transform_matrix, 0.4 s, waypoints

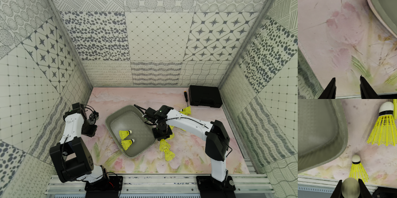R 213 -16 115, -9 -4 -100, 27 -96 1, 25. L 248 420 108, 8 6 -100, -25 -96 -8, 37. Camera -106 62 878, 63 0 -77, 0 -100 0
right matrix: 0.959 0.269 -0.088 0.213 0.266 -0.963 -0.039 -0.016 -0.096 0.014 -0.995 0.115; gripper: 0.025
left matrix: 0.965 -0.252 0.075 0.248 -0.257 -0.964 0.064 0.420 0.056 -0.082 -0.995 0.108; gripper: 0.037

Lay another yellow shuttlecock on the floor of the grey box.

right matrix: 0.949 -0.289 -0.128 0.207 -0.289 -0.957 0.019 0.041 -0.128 0.019 -0.992 0.117; gripper: 0.020
left matrix: 0.965 -0.253 0.076 0.249 -0.258 -0.964 0.064 0.420 0.057 -0.081 -0.995 0.108; gripper: 0.038
